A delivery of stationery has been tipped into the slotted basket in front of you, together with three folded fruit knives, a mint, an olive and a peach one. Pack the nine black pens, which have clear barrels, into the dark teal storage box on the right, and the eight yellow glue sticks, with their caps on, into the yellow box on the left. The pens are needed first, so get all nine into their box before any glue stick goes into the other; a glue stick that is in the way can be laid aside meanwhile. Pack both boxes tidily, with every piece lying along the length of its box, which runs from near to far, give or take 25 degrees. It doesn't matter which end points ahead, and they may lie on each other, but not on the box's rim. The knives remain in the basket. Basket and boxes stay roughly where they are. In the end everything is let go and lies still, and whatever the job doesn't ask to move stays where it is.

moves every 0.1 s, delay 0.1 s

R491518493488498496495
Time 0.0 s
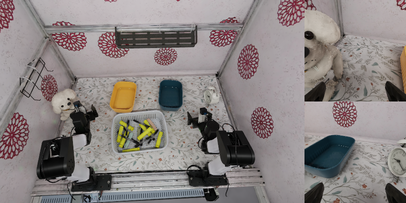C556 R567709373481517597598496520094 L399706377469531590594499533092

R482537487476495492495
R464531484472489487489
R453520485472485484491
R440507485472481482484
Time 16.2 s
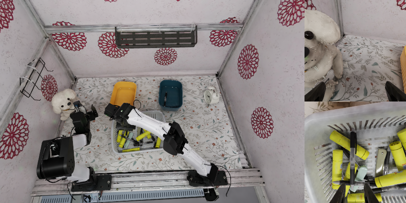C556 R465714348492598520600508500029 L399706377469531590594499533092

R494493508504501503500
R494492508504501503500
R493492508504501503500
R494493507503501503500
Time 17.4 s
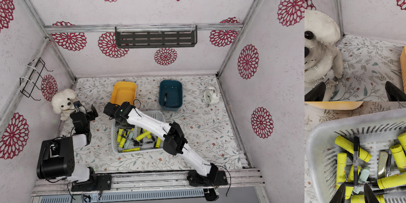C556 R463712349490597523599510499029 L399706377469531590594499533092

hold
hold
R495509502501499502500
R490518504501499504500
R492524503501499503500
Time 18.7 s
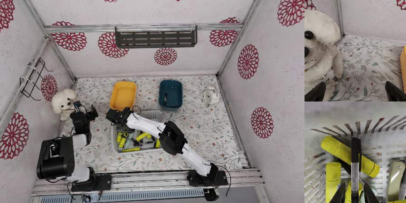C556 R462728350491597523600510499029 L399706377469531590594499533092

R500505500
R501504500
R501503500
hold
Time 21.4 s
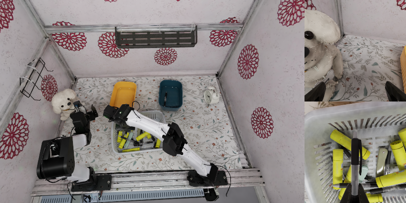C556 R465713347494597522600506502009 L399706377469531590594499533092

R563461550508499493492
R574466556508500491492
R576472556508499490492
R571478555508497490492
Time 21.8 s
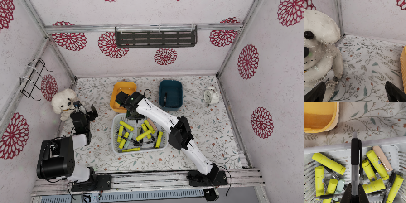C556 R483707364501597524600499499009 L399706377469531590594499533092

R567482555509496491492
R568486555509496491492
R570487554509497491492
R570488553510497491492
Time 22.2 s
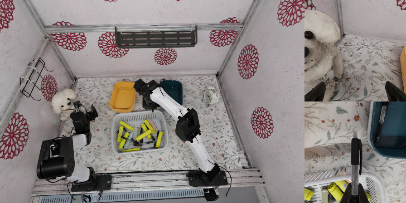C556 R505709382511596525599489498009 L399706377469531590594499533092

R569489553510497490492
R567492553510498491492
R564493556511499491492
R554500557512500493492
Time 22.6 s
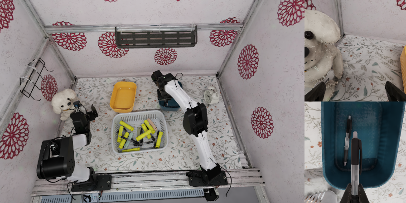C556 R528710398519594528598482496009 L399706377469531590594499533092

R545507558514501494492
R527520538510500494492
R514528522508500494492
R504531510505499495492
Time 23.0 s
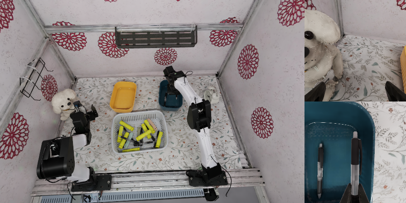C556 R543716412524591534597477492009 L399706377469531590594499533092

R499531506505499496492
R497526507506499497492
R497526505505500497492
R497522503503500497492
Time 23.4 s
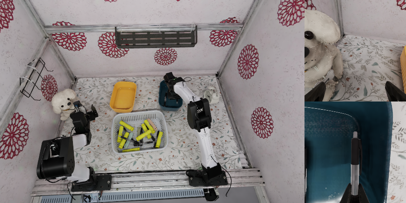C556 R545729412526591532596474493009 L399706377469531590594499533092

R497519501503500497492
R498512500502500497492
R498507500503499497492
R497500503504499498492
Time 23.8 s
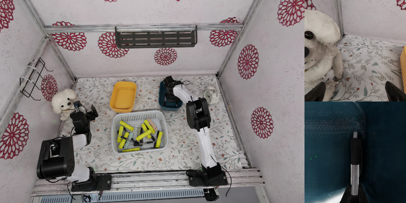C556 R546735411527591531596473494009 L399706377469531590594499533092

R497500501503500498492
R497499499502500498514
R497499499501500498508
R497499499501500498506
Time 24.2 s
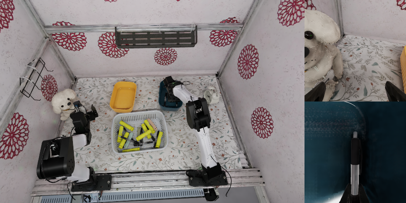C556 R546735412527591532596473493014 L399706377469531590594499533092

R497499499
R497499499
R498499499
hold
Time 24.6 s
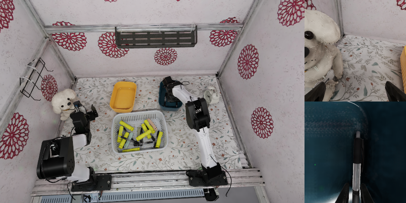C556 R545735411528590533596472494018 L399706377469531590594499533092

hold
hold
hold
hold
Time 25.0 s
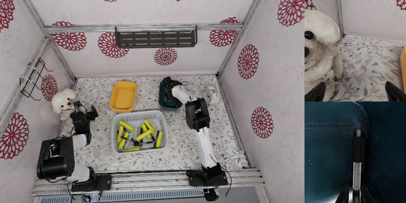C556 R545735411529590533596471494018 L399706377469531590594499533092

hold
R499489493496497500500
R498480485492493499500
R492459487493486502500
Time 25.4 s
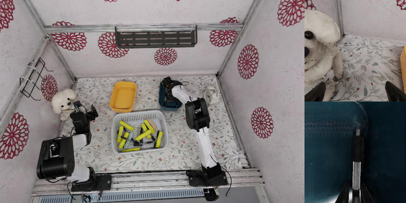C556 R545735410530590532595471494018 L399706377469531590594499533092

R486437493496479506500
R475422498502472511500
R469414500506467514500
R460428476503460515500
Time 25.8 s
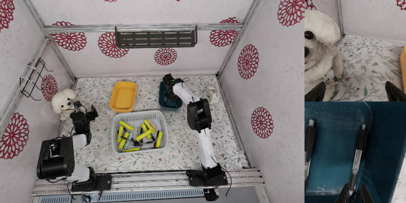C556 R542725408522593531596473512018 L399706377469531590594499533092

R454449452498454513500
R449472430493449512500
R440480423492446513500
R437483423494445515504
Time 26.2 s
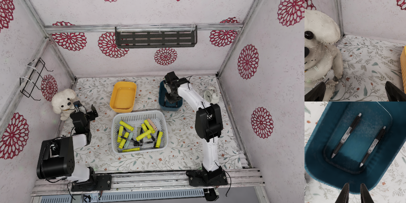C556 R533711392501595530586484549018 L399706377469531590594499533092

R438481425495446517500
R439481426496446518505
R439483427496446518500
R441488425495447518500
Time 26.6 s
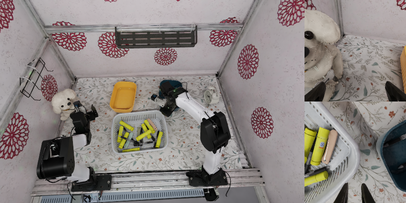C556 R518710368479597515552499585021 L399706377469531590594499533092

R443492424495449517500
R450495430494455516500
R455495437494460514500
R465493452495469513505
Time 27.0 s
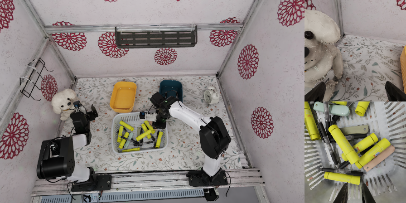C556 R503712346467594494507509599022 L399706377469531590594499533092

R473494462496476511505
R484495473496484508500
R489495481496490506500
R492494487496493506500
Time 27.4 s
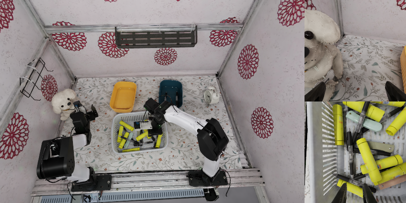C556 R497713336465592485486511598025 L399706377469531590594499533092

R493494490496495505500
R494494490496495505500
R494494491496496505500
R494494491496496505500
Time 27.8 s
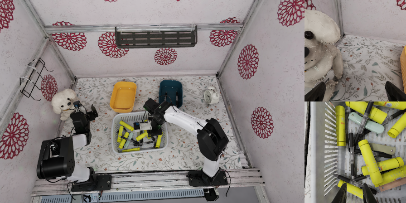C556 R497713336464592484484511598025 L399706377469531590594499533092

R495495492497497504500
R497496494498498503500
R498496496
R499497498
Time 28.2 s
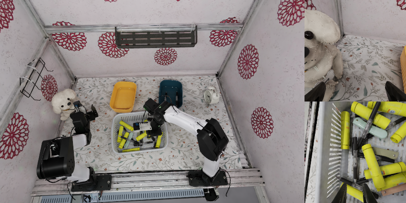C556 R495712334461590480481513597025 L399706377469531590594499533092

R500498499
hold
hold
hold
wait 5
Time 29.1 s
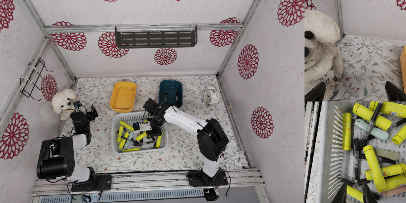C556 R495712333461590480480513597025 L399706377469531590594499533092

hold
hold
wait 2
R492508505502501504500
R483515509503501509500
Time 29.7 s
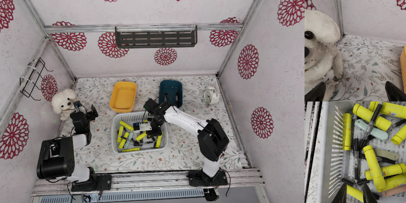C556 R495711333460590480480513597025 L399706377469531590594499533092

R482527505502501509500
R483533502500502509500
R485534499499502507500
R487532499498502505500
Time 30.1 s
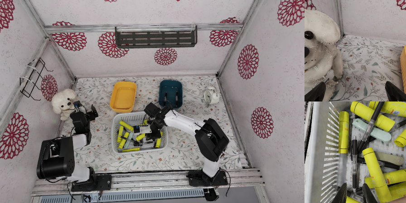C556 R493719333456588482481511598025 L399706377469531590594499533092

R485527501498501504500
R485525501498501503500
R486524500498501502500
R487524497
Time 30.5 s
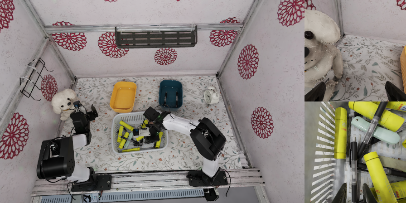C556 R491726332454587482481510598025 L399706377469531590594499533092

R490522497497500501500
R492521497497500500500
R494517498497500500500
R495514498497501500500
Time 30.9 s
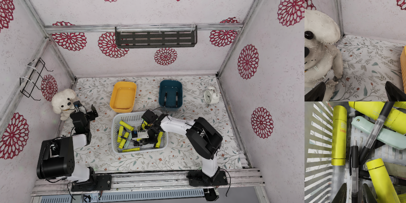C556 R489730331454587481480511597025 L399706377469531590594499533092

R496511498497501500500
R498511499497501500500
R498511499497501499500
R499511499497500499500
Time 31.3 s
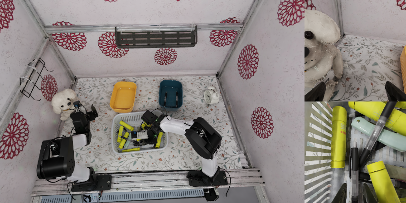C556 R488731330453586481481510598025 L399706377469531590594499533092

R499510499497500499500
R498508499
R497503500
R497499501
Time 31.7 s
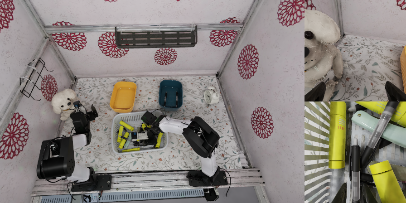C556 R489734330455587479481513597025 L399706377469531590594499533092

R497498501
R498498501
R498498502
R499498502
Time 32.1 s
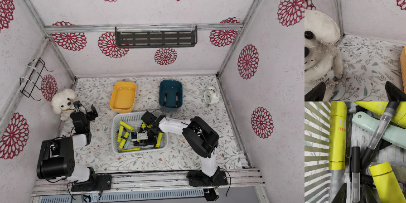C556 R488734330454586479481514597025 L399706377469531590594499533092

R499499502
hold
hold
hold
R501500500500500500475
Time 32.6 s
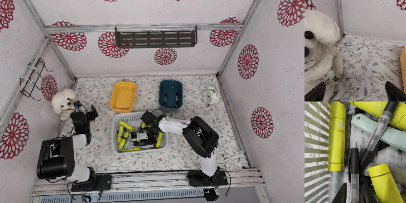C556 R488734330454586479481513597025 L399706377469531590594499533092

R501500500500500500475
R501500500500500500490
R501500500500500500491
R501500500500500500491
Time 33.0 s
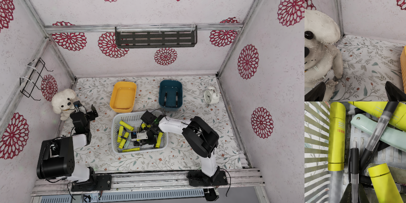C556 R488734330454586479481513597010 L399706377469531590594499533092

R501500500500500500491
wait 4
R504490496498502497491
R508480493495504495491
R507464497496510494491
R504450503498515496491
R502436510501520499491
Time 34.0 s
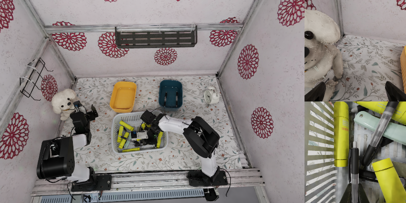C556 R489730329457587477486519597010 L399706377469531590594499533092

R503432513503524500491
R512442528503530499491
R520452542502534499491
R533469563501541497491
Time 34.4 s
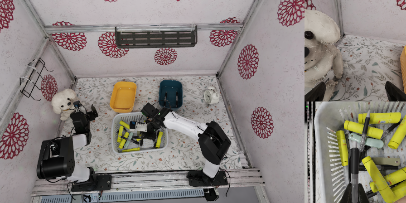C556 R488711333451586488506517598010 L399706377469531590594499533092

R542479577501546497491
R547486582501548497491
R546491582501548497491
R545499582500548497491
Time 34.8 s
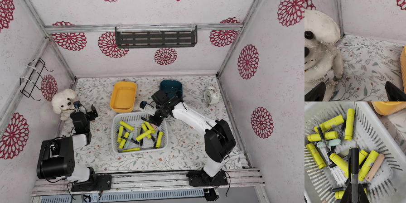C556 R500704356452587509548517586010 L399706377469531590594499533092

R546506583500548496491
R548510581499548496491
R550511580500549495491
R548509581502547496491
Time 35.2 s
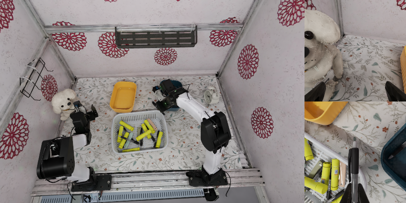C556 R512707380463590525582518555010 L399706377469531590594499533092

R546508582503546497491
R539509577506542499491
R535511571508539499491
R525522548506531499491
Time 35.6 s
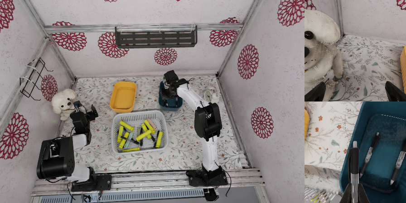C556 R522712404478590538597517517010 L399706377469531590594499533092

R515529533505525498491
R510532521504518498491
R508531517505512498491
R510534512504508497491
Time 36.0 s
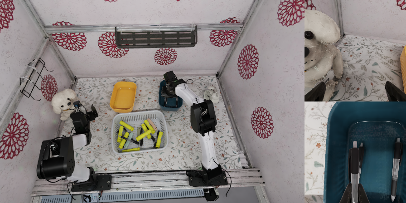C556 R526721412486590542598517496010 L399706377469531590594499533092

R510536508502506496491
R509532507502505496491
R509527506502504496491
R509517506502504496491
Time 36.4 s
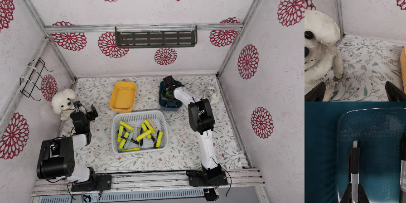C556 R527732412488590541598516493010 L399706377469531590594499533092

R508512505502503496491
R508511504502503496491
R508511503501503496491
R508510503501503496514
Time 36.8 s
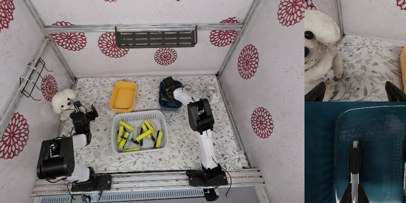C556 R527733412488590542598516493010 L399706377469531590594499533092

R508509503501503496512
R508509503501503496510
R508507503502503496500
R507505503502503497500
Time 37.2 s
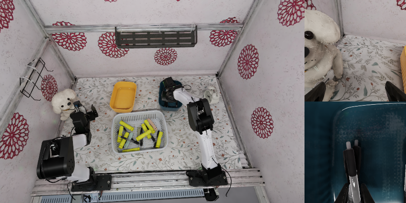C556 R527735412489590542599515493020 L399706377469531590594499533092

R505503502501502498500
R503500503
R501499502
hold
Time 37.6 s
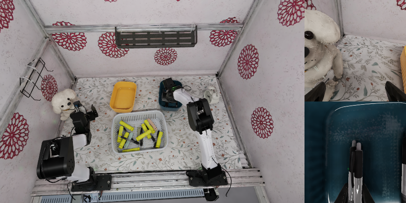C556 R528736413492590543599513491020 L399706377469531590594499533092

hold
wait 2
R504492490495500498500
R508484478490500496500
R504460481493496497500
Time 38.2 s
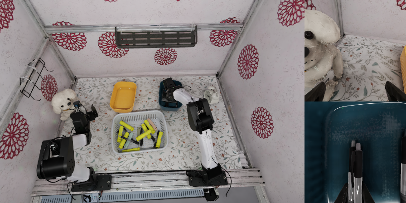C556 R529736412493591541599512491020 L399706377469531590594499533092

R498437488499492499500
R493418499507487502500
R490406505513483504500
R479416492515478505500
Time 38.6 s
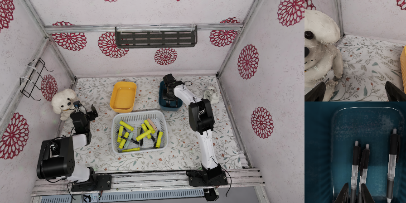C556 R529725411493592538599510495020 L399706377469531590594499533092

R470432477513474504500
R456457451509469502500
R443473435507465501500
R433480425506461500506
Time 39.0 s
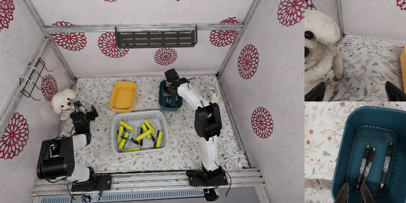C556 R524709404483588545598510517020 L399706377469531590594499533092

R430477426508460502506
R433474431510461503506
R436475432511461504500
R437480431511461504500
